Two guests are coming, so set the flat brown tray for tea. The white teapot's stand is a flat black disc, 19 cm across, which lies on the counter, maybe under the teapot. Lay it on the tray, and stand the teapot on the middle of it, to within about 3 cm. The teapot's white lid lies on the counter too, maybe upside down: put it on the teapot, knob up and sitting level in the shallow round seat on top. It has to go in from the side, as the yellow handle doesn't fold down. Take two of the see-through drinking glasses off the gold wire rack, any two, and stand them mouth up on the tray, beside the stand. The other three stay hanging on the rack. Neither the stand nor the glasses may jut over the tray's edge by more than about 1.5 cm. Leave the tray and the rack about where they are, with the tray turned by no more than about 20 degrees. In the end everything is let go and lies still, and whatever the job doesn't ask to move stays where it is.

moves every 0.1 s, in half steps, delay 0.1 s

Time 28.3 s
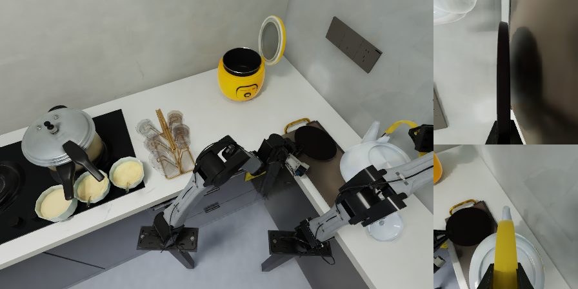C557 R638643352506565576600501491020 L586710383589522540481598490010

L504474502504500494491
L502480502
L500486502
L500488500
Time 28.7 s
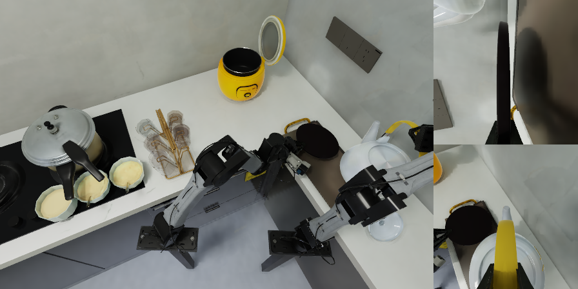C557 R638643352506565576600501491020 L586708384590520540482598491010

L500488500
L500488502
L500488502
L500488500
L500488500
L500490500
L500490502
L500490502
L500490500
L500490500
L500490500
L494502498
L490516495
L485536491
L479562485496498506491
L477584485493498510491
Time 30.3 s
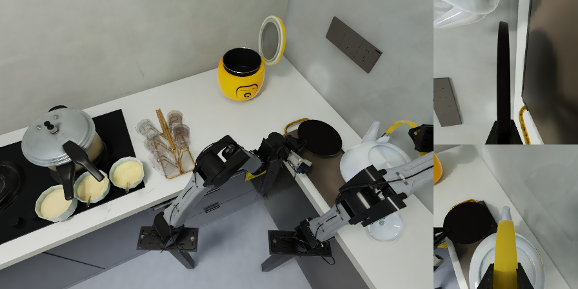C557 R638643352506565576600501491020 L586703384591512540489599496010

L479598487491498515491
L481594491491498515516
L483594491489498515516
L481604491487498519512
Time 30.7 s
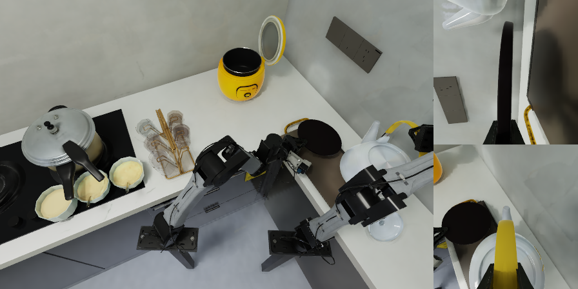C557 R638643352506565576600501491020 L586702384591507541493600499025

L481610491485498521500
L481612491485498521500
L483612489485498521500
L483610491482498529500
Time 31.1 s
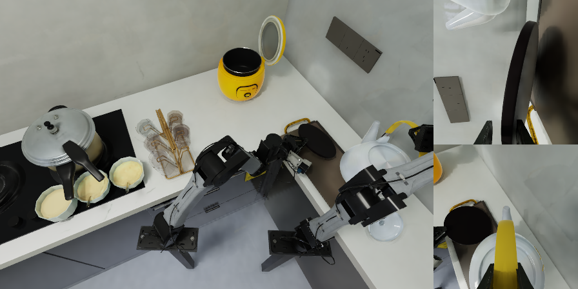C557 R638643352506565576600501491020 L586703383591509541491600498025

L486596493480498533500
L494556498482498537506
L500518502486500537506
L509478510492500535506
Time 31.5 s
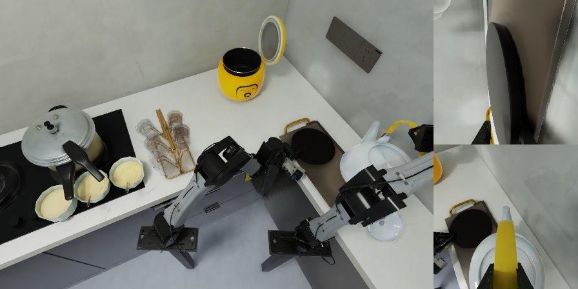C557 R638643352506565576600501491020 L583719382585536537468593482030

L509476510490500537500
L509482510490500539506
L508484508490500539505
L508486506494500534505
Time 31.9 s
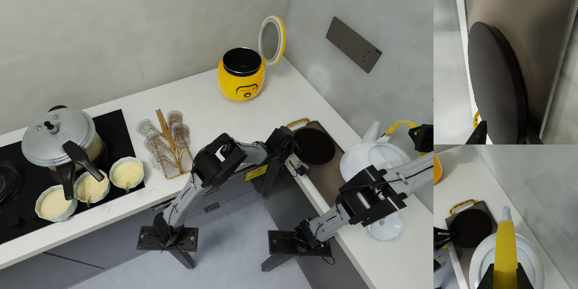C557 R638643352506565576600501491020 L583718383573560531447580472038

L510488507496502530500
L508488502499504520500
L500498494501504514500
L477522479499504514500
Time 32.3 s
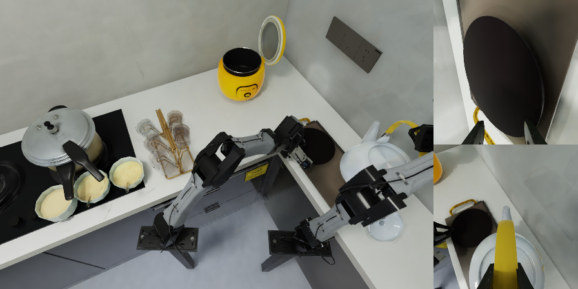C557 R638643352506565576600501491020 L583713384566569530438572469041

L466520474499504512500
L454500469499504510500
L450468469
L450432473
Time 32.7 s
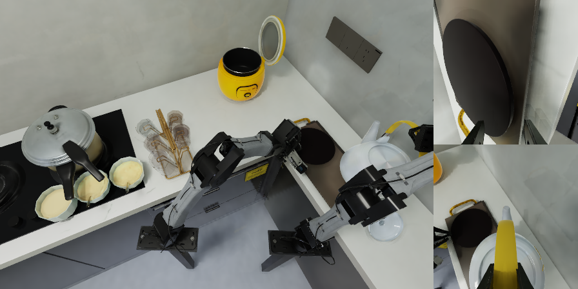C557 R638643352506565576600501491020 L577716380562573527434568468041

L448418475
L454434475
L457458478
L467490486498502506500
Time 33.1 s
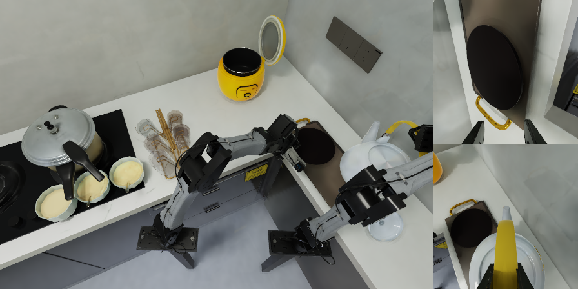C557 R638643352506565576600501491020 L573702377565570530436571471041

L473508491496502506500
L478516495496502506500
L480514495496502506500
L482510495496502506500
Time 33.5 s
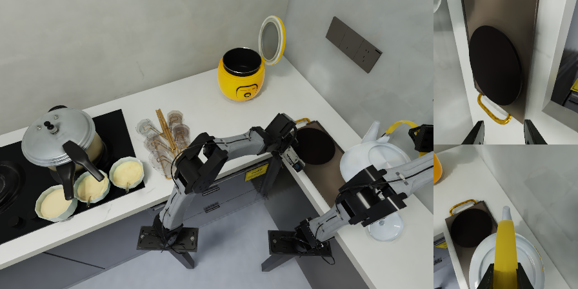C557 R638643352506565576600501491020 L571702376565571529436571471041

L484508495498502506500
L488506495
L492502496
L496498498
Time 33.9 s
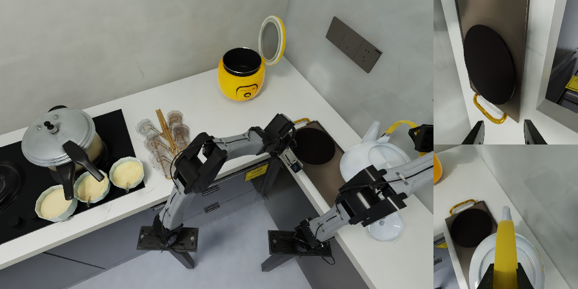C557 R638643352506565576600501491020 L570703376563572529434569471041

hold
hold
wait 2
R489498513500496500490 L486492501494496498500
R478498527500492500490 L468482502490492497500
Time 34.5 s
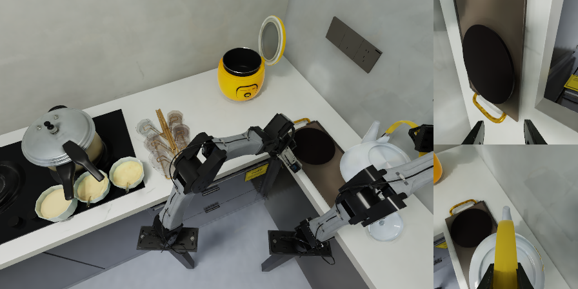C557 R638643352506565576600501491020 L569703376562573528433568470041

R459498548500486500490 L438466505480482493507
R442496567500480502490 L416456507471474490507
R430492578502476502490 L392448502461464486509
R426492580502476504490 L378448495455458485506
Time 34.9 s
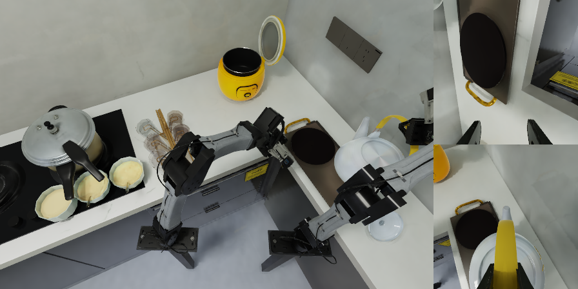C557 R630643362497566575600501503020 L554696377561575527439565455050

R430492580502478502490 L371454487451454483509
R434492580502480500490 L371458483449452483506
R438492580500480500490 L373468479447450483509
R440492579500482498490 L375472479449448483506
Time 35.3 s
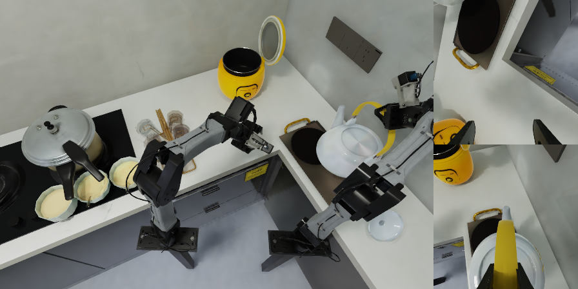C557 R617644375484565574598503519020 L529687375558578524459553426062

R442486579500482498490 L377474477451446481509
R442478579504482496490 L378474475453444481506
R450478569506484494490 L378470475457444480509
R455486559506488494490 L380468475459442478506
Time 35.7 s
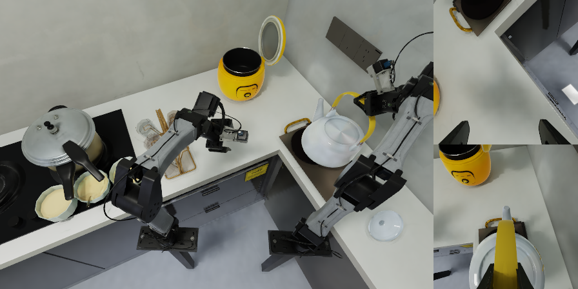C557 R606645388473566570595505532020 L505681371556579524490535407073

R472506542504494496490 L382466473465442476509
R488524529504498494490 L384466470471440476506
R499534512 L390464468477440475509
R500534494 L396464466481438475506
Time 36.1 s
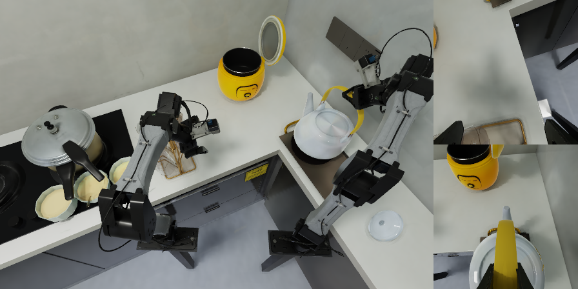C557 R604650395470565570593503536020 L482673365555577532527520406085

R493518482498504496490 L402472463484438473507
R493500482504502492490 L406478463488438473505
R495500482504502492490 L414490467490438472500
R497510482500502492490 L420500470494440472500
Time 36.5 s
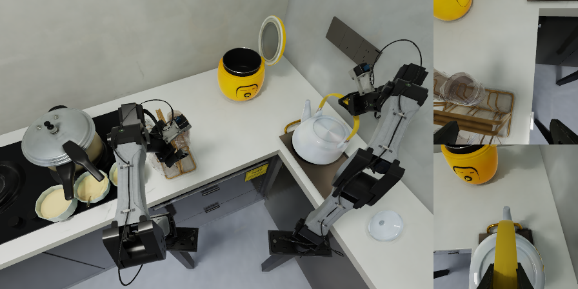C557 R603656394470566569593504536020 L463668358547573550562512423092

R499518484498502492490 L425522476492440472500
R503526486496504494490 L427540480492440470500
R505524488496504494490 L431564488490442467500
R506522492494504496490 L434580496490444465500
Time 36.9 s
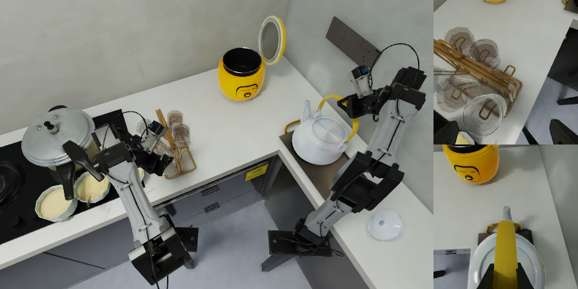C557 R602656392470565570593502537020 L449673353535568564587503450092

R506522492492504496490 L448586497488454465500
R508522494492506496490 L460586496488460467500
R508522494492506496490 L474568497490470472500
R508522492492506496490 L482554497491478474500
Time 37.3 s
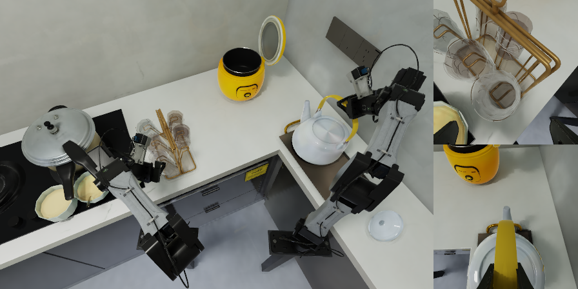C557 R602656392470564571593501538020 L441687351528567568595488473092

R510520493492506496490 L490530501495488482500
R510520493492506496490 L496516504497494488500
R510520495492506496490 L498508506500498492500
R510518495492506498490 L498508506498498492500
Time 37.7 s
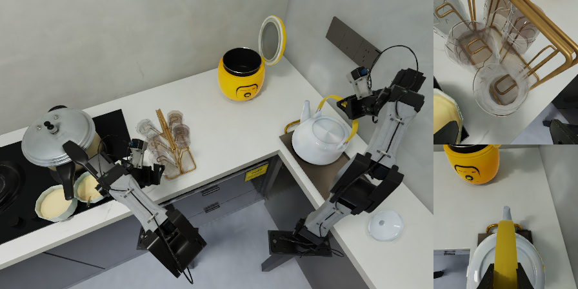C557 R602656392471564571593501538020 L440689351527567569596484477092

R510518497492506498490 L498508506498498492500
R510518497492504498490 L498508506498498494500
R508516498492504498490 L498506504
R508516498492504498490 L500506502
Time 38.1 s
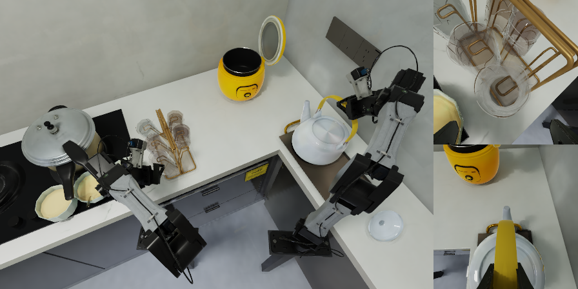C557 R602656392471564571593501538020 L440690351527567569596483479092

R508514498494504498490 L500504500
R510514499494504498490
R508514500494502498490
R508512500494502498490
R508512500496502498536
R508512500496502498536
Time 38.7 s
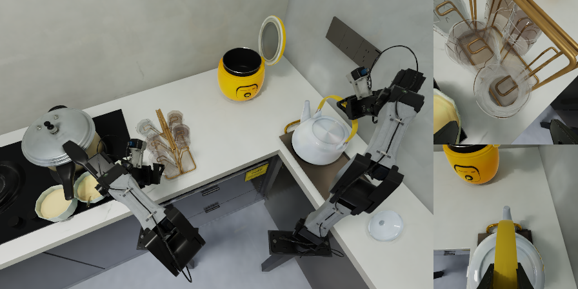C557 R602657391472566570593501536029 L440690351528567569596482479092

R504510502498500498526
R492494508504496504500
R488490507506494506500
R488488507506494506500
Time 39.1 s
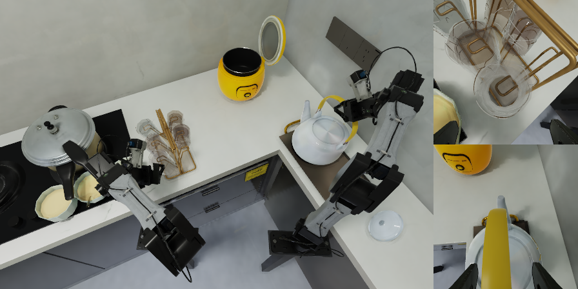C557 R604660391476570568594500533054 L440690351528567569596482479092

R492472498508494504500 L503510510504500498500
R496456492506494504500 L503520520508500496500
R501436484506496502500 L511528525504500494500
R511424485512496497500 L519526525500500492500
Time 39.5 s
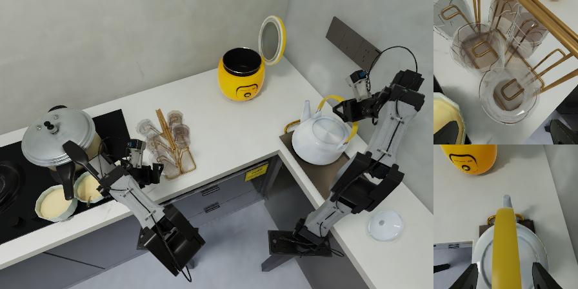C557 R603657389472570566594506534054 L439693354527564572596484478092

R513428485512496495500 L521522523498500492500
R511442489512496495500 L517524519496498492500
R508454496510496495500 L513524517494496494500
R508462496508496496500 L511524515494496496500
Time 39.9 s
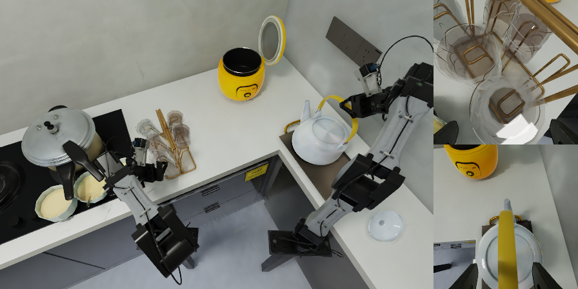C557 R604650386472569567594504534054 L442696358531562572595481476092

R506464496508496496500 L509522514494496498500
R506470498508496496500 L506518508492496498500
R504476500508498496500 L504516506492496500500
R502480502508498496500 L503516510494496502500
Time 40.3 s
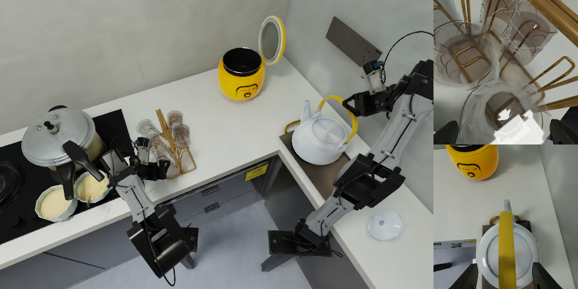C557 R605647386472569567594504535054 L443698360531562572595479477092

R502482500508498498500 L505518512
R502482500508498498500 L505518510494498500500
R502482500508498498500 L502514504494498500500
R502484500506498496500 L500510502
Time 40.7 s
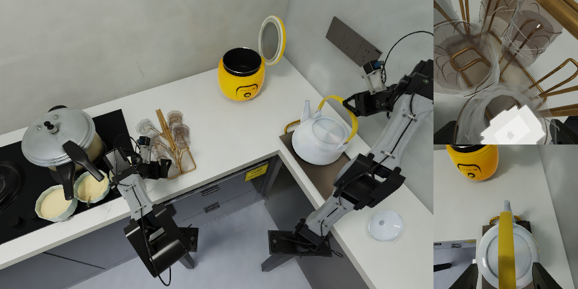C557 R605647386472568567594504535054 L444700362531563571595479477092

R500484502506498496500 L500506502
R500488500 L500506502
R500496500 L502506500
L500506500
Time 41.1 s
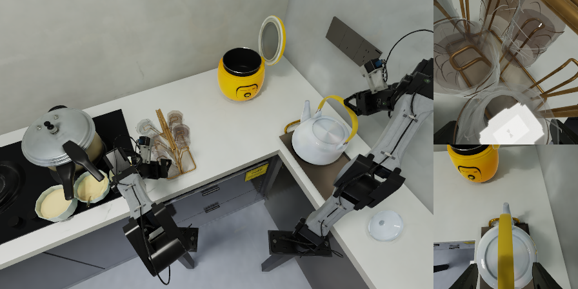C557 R605645386472567569593502536054 L444700362531563571595479477092

L500504500
hold
hold
hold
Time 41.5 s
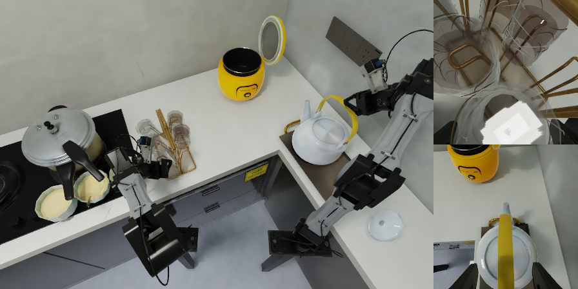C557 R605645386472567569593502536054 L444701362530564570595479478092

hold
hold
L500498500502500500460
L500498500502500500460
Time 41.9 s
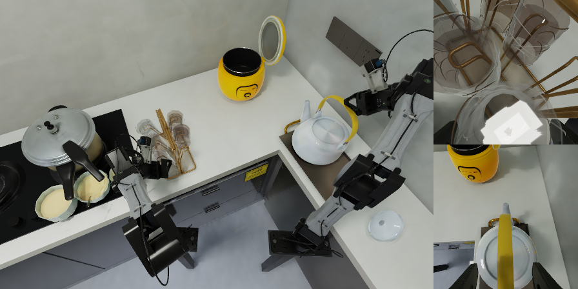C557 R605645386472567569593502536054 L444701362530564571595479478074

L500498500500500500473
L498500500500498500473
L498500500500498500473
R487488491500506506500 L506484502504500500490
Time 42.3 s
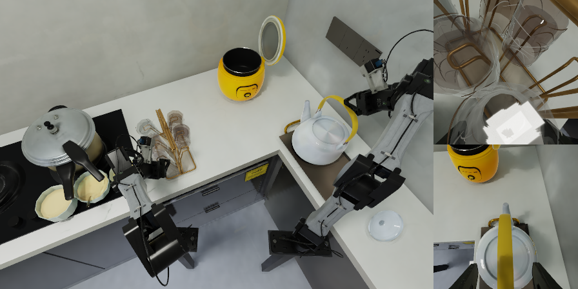C557 R605645386472567569593502536054 L444701362530564571595479479074

R475480483501510514500 L512466503508500498490
R448466471500518528507 L508436500508500498490
R424462460498524540507 L502410498506502498490
R399468456491526557509 L490376503510502501490
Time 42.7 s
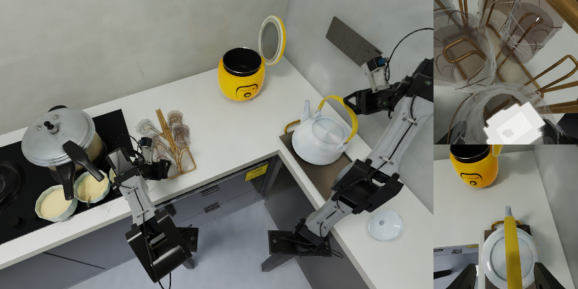C557 R601640382474563573595507529061 L446698359531566568595475481074

R381478459486524567506 L482356507514504505490
R372500471478518575508 L474346509523500509490
R375516479472514580506 L475340513529500510490
R377534485463510582508 L473336524539490510490
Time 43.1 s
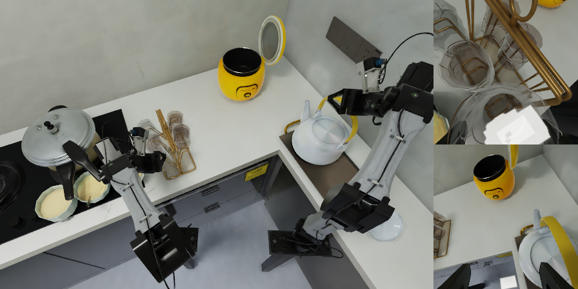C557 R582635376462556574591535520071 L442680358527567569596477484074

R379542489458506580505 L472332532549482511490
R385546488454502579507 L488326531556478505490
R389546486452500575505 L501324526560476499490
R399544482450500573508 L530346526553484487490
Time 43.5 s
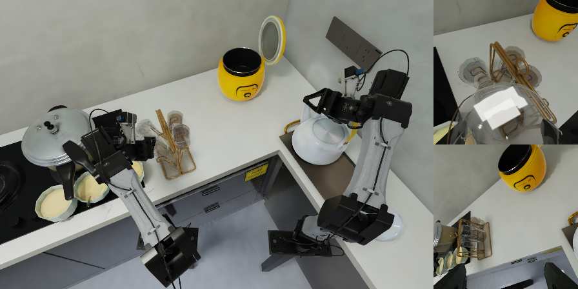C557 R567639376445551566575565513079 L438661363515551584599488490074

R405542479448498573506 L552372527545492477490
R416536475448498573508 L578414538534504466490
R424532472448498573506 L593448545526508458490
R432528470446496571500 L609498552511514449490
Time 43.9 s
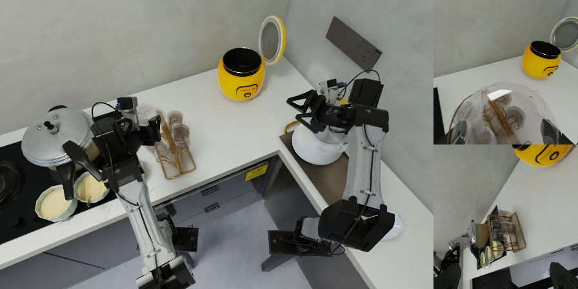C557 R553644374427539557546589498091 L451642371521523595597484483074

R438526467444494571500 L613524556503516444490
R440532473440492570500 L615536554497516442490
R441538475434488568500 L615544550495516440490
R433550478427482560500 L614550540491516438490
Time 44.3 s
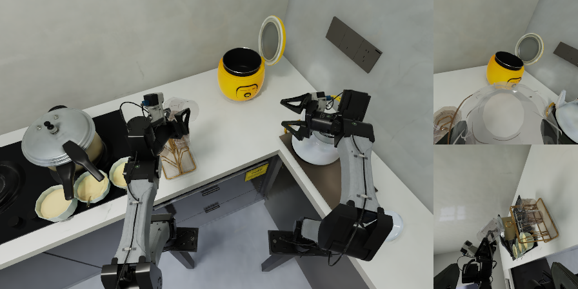C557 R545647373416523549516597483091 L474648379542511590585461465074

R429558480423478552500 L612554530486516437490
R429562482426478542500 L609538510488516437490
R435566488430478534500 L606532498486518437490
R447564489437484524500 L591526485485514445490
